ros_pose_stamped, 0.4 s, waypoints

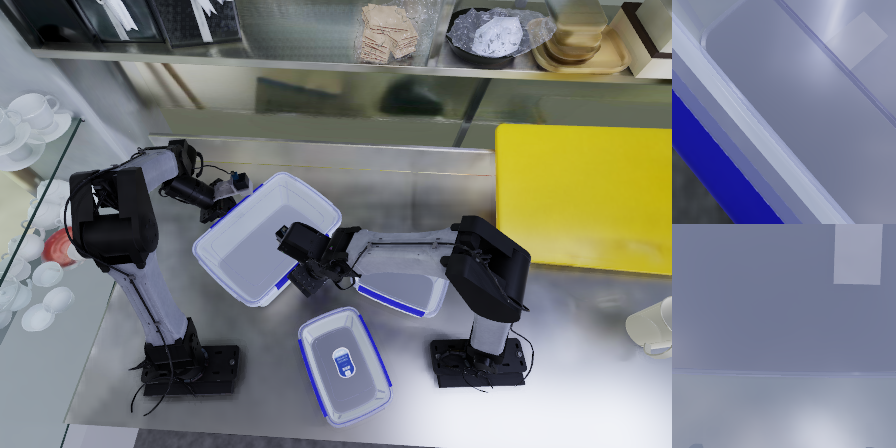R 196 57 52, 27 27 -93, 74 -68 1, 70. L 353 239 57, -1 -60 -80, -99 -10 9, 0. Camera -120 13 837, 49 -2 -87, -3 -100 1
right_pose: {position: {x: 0.1959, y: 0.0574, z: 0.0522}, orientation: {x: -0.898, y: -0.396, z: -0.180, w: 0.072}}
right_gripper: {position: 0.0704}
left_pose: {position: {x: 0.3525, y: 0.2394, z: 0.0566}, orientation: {x: 0.714, y: -0.624, z: 0.207, w: 0.243}}
left_gripper: {position: 0.0000}

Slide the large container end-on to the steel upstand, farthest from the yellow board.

right_pose: {position: {x: 0.2774, y: 0.0964, z: 0.0634}, orientation: {x: -0.814, y: -0.520, z: -0.219, w: 0.138}}
right_gripper: {position: 0.0698}
left_pose: {position: {x: 0.3595, y: 0.2800, z: 0.0643}, orientation: {x: 0.796, y: -0.507, z: 0.240, w: 0.227}}
